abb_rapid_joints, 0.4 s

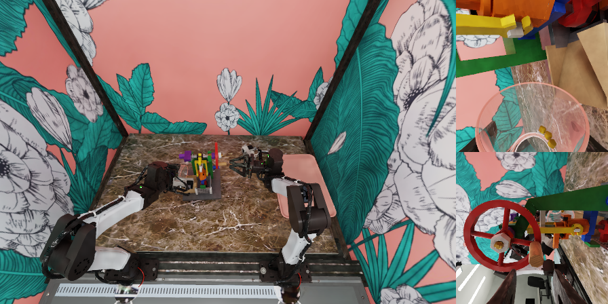R joints 9 103 52 49 -76 88, 368 -86 219, 10 99 0, -1 0 -100, 38. L joints -22 79 42 1 -4 86, 374 167 135, 78 -24 -59, -57 15 -81, 79. Camera -122 -60 910, 63 -1 -78, 1 -100 2
T_ROB_R: MoveAbsJ [8.6,102.9,52.3,48.9,-75.9,88.5], vmax, fine, tool0;
T_ROB_R: g_MoveTo 37.8;
T_ROB_L: MoveAbsJ [-22.2,78.5,42.3,0.7,-4.3,86.4], vmax, fine, tool0;
T_ROB_L: g_MoveTo 79.0;

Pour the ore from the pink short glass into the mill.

T_ROB_R: g_MoveTo 38.2;
T_ROB_L: MoveAbsJ [-24.0,78.8,42.8,0.2,-10.7,89.4], vmax, fine, tool0;
T_ROB_L: g_MoveTo 72.1;
